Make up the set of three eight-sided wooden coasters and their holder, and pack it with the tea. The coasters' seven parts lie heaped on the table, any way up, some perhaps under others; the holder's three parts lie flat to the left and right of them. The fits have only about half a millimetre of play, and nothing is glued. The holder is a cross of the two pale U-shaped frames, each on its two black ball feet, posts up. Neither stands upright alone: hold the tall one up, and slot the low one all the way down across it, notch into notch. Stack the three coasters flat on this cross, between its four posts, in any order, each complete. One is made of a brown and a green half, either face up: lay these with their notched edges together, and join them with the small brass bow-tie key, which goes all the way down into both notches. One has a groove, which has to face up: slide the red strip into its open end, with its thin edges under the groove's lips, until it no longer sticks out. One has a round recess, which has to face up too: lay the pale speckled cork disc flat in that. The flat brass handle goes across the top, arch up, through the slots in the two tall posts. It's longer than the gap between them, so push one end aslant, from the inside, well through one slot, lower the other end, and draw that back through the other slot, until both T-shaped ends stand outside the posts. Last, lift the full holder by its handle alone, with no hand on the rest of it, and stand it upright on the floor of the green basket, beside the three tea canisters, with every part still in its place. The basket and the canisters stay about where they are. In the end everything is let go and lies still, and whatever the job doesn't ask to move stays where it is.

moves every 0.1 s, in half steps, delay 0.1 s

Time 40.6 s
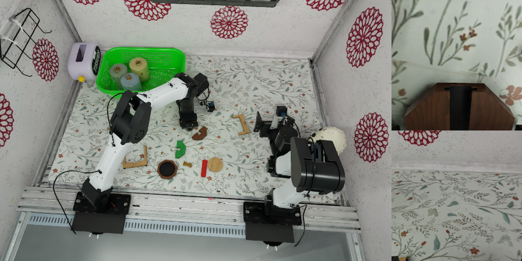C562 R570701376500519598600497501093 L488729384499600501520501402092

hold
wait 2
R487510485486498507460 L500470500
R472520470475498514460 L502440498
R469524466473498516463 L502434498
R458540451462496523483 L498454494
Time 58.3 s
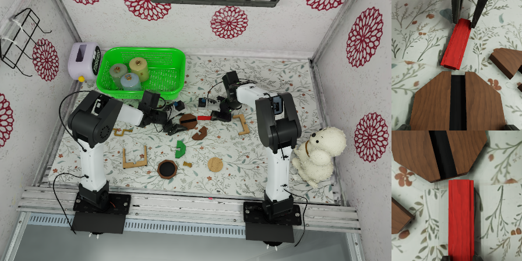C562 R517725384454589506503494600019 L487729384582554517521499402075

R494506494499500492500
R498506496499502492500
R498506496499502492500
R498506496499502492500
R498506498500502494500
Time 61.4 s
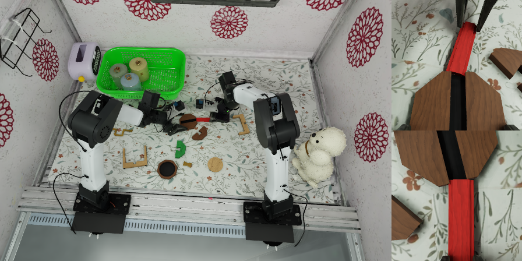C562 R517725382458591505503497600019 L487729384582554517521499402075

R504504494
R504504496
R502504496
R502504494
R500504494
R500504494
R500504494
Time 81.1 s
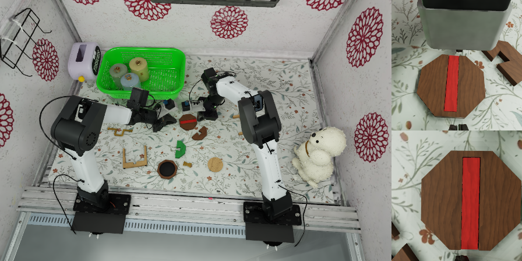C562 R504723381460591489479503598015 L477719380581556517524496403004

R532434443512504493540 L446480504479472518500
R536454439511506491540 L444488504477470518500
R536468443511508489533 L444484506479470518500
R542474441511510489514 L441478510481468517500
R540472443513510489500 L439474513483466517500
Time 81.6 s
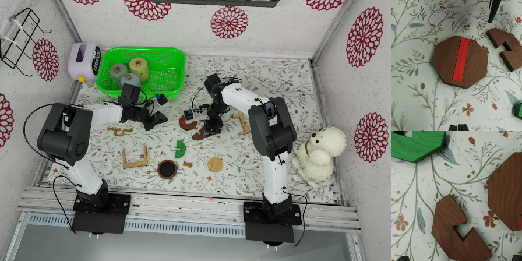C562 R509718364466593488480505598079 L467717378572566521539486409004

R540468445513512489500 L439472511483466517500
R538470445513512489500 L438474509481466517500
R540474445513512489500 L438474509481468517500
R540478441513512489500 L438476509481466519500
R542478441511512487500 L438476507481466519500
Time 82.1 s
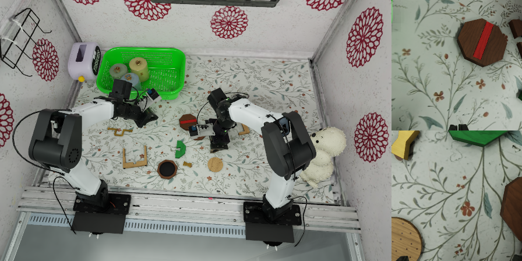C562 R516717347472595490484505599079 L457714379562574526556481420004

R530478468511510491500 L454480503487476515500
R528480468512508493500 L452478504487474515500
R531482456511508491500 L448476504485472515500
R536484439509508491500 L442472506485470517500
R527480462510508493500 L452472508489476513500
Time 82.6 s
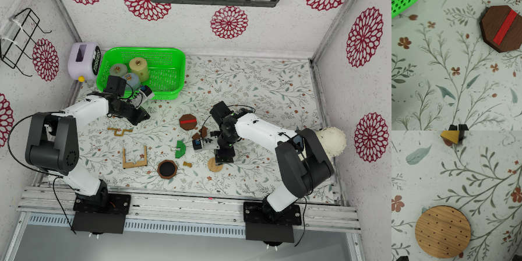C562 R520716333476597493485504599079 L449712379552581526569478431004

R519482493508508495500 L448474504487474515500
R515488509508508495500 L446476500485472517500
R513490511506506498500 L444474502485472517500
R513490511506506498500 L454474501489478515500
R513490509506504498500 L460476503491480513500
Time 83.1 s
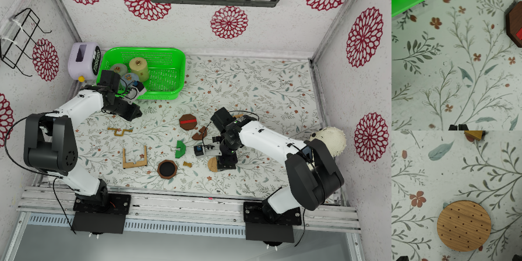C562 R521715331477597494487503599079 L441710379542587525579478443004

R511490507506504498500 L464476503493482511500
R508492505 L466476507495482510500
R506496504 L467476509497484508500
R504500502 L469478508497486508500
L469478508497486508500
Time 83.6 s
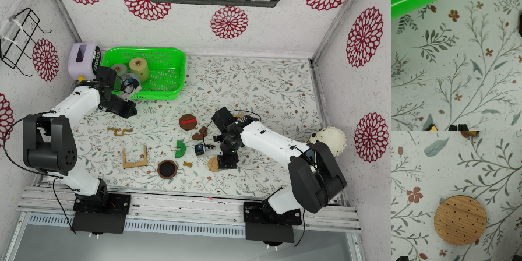C562 R522713332478598497488500599079 L437708379538589525584479450004

L471478508497486508500
L474482506497488508500
L480488503499490508500
L484490503498494506500
L486490503498494506500
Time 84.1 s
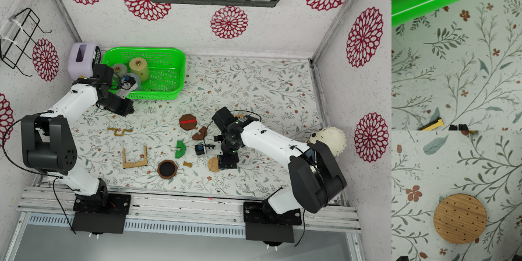C562 R522714332478598497488500599079 L435706380535590525586480453004

L486490503498496506500
L486490505500496506500
L488492505
L492496501
L496498500
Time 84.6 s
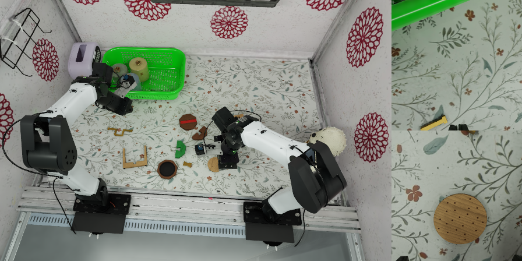C562 R522714332478598497488500599079 L433705380533591526587481455004

hold
hold
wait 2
R496522504
R492538507502500502500
R491550509
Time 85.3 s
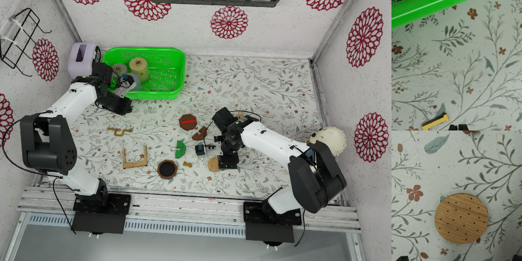C562 R522715331479598497488501599079 L433705380532591526588482455004

R487546511
R483538513
R483530511
R485528509
R488520505
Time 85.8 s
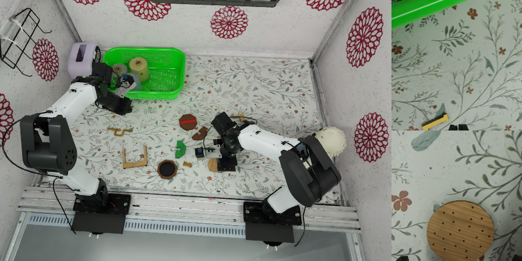C562 R522722332478598498490500599079 L433705380532591526588482455004

R488520503
R490522499
R490526495498498498500
R491528493
R492522497
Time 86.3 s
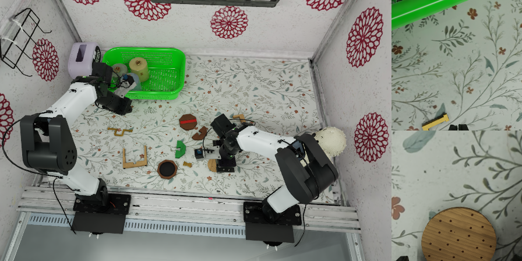C562 R521725332478598498490500600079 L433705380532591526588482455004

R492516499
R492510499
R494508498
R494510498
R494510498
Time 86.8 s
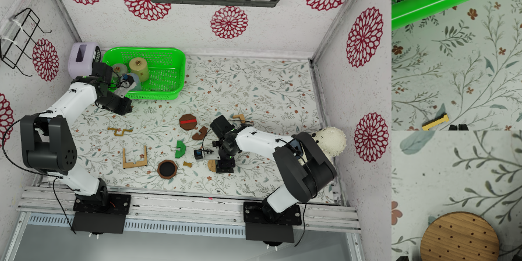C562 R521726332478597498490500600079 L433705380532591526588482455004

R496508498
R498504500
hold
hold
hold
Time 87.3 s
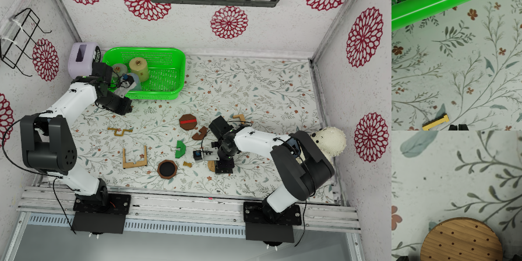C562 R520727332478598497489501599079 L433705380532591526588482455004

hold
R500500500500500498495
R500500500500500498495
R500498500500500500492
R500498500500500500492
R498498502500500500492
R498498502500502500492
